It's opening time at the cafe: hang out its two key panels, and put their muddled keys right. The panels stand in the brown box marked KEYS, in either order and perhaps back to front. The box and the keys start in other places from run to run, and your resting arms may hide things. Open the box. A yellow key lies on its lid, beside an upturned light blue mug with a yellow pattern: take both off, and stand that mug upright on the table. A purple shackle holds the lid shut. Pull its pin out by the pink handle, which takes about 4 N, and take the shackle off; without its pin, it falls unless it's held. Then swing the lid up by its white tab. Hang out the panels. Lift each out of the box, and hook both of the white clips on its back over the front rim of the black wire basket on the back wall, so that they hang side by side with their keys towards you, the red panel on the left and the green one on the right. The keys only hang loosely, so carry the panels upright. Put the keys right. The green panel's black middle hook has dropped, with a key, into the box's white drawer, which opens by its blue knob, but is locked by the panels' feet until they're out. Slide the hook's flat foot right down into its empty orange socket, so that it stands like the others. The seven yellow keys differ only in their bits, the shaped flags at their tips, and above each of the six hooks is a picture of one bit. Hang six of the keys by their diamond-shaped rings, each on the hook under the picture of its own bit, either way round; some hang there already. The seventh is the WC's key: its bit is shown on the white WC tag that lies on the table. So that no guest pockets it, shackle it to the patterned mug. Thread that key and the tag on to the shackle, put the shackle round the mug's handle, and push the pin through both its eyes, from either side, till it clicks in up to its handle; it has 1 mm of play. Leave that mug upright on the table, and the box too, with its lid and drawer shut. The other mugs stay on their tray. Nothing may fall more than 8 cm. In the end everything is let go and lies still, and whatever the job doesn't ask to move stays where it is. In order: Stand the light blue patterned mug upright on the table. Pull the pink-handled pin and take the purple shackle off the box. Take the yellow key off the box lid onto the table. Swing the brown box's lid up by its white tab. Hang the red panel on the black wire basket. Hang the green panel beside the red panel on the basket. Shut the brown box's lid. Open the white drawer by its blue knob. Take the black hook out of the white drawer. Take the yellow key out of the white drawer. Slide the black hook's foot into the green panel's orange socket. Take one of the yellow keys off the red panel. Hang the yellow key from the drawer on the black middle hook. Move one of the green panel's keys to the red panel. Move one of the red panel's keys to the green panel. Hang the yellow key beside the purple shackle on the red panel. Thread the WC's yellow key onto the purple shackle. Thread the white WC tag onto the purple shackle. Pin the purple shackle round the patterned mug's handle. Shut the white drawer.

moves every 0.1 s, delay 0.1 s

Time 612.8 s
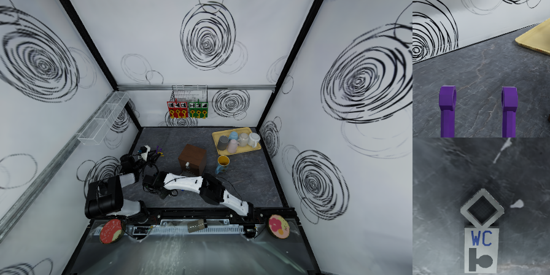C550 R438709313489598515574498567049 L416679369562515577578499438040

R492514510501501504500
R491510508501501505500
R493509507501501504500
R494508507501501503500
